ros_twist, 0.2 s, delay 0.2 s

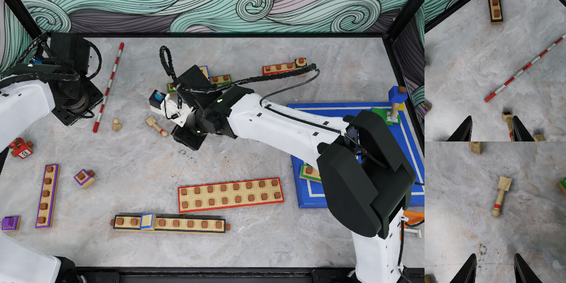R 351 85 74, 24 47 -85, 90 -43 2, 43. L 396 326 127, 41 31 -86, 71 -69 9, 46. Camera -3 7 717, 45 0 -89, 0 -100 0

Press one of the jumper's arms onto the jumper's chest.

right_twist: {linear: {x: 0.040, y: 0.078, z: -0.011}, angular: {x: 0.16, y: -0.05, z: -0.27}}
right_gripper: {position: 0.042}
left_twist: {linear: {x: -0.049, y: 0.107, z: -0.003}, angular: {x: 0.13, y: -0.16, z: 0.00}}
left_gripper: {position: 0.046}
